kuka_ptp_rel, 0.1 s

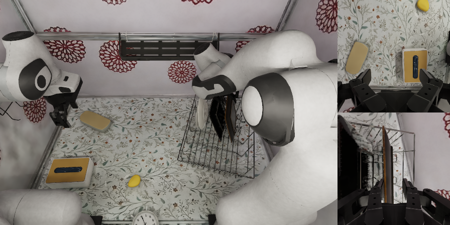R joints 9 3 -2 -129 -37 121 -1, 507 -351 222, -2 -52 -85, -24 -83 51, 32. L joints 0 -41 1 -152 0 112 46, 335 311 329, 2 -1 -100, -100 1 -2, 85. Camera -130 -54 903, 64 0 -77, -1 -100 0

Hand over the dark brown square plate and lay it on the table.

R: PTP_REL {A1 0.79, A2 1.32, A3 0.29, A4 0.81, A5 -1.50, A6 -1.82, A7 1.57}
R: GRIP(24.5)
